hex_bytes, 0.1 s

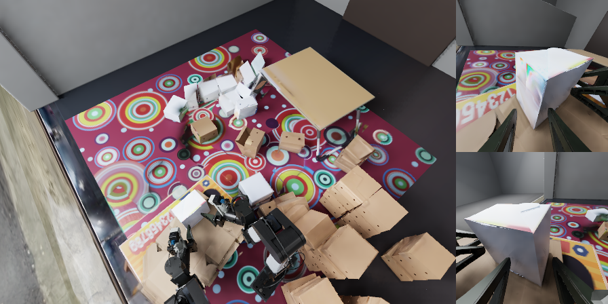R -89 976 309, -91 22 34, 37 11 92, 65. L -181 982 222, -9 21 97, 98 -15 13, 48. Camera 1260, 0 86 51, 100 0 0

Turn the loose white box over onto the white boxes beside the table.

8067FD8028008008004E67FF8037FD80080080079B
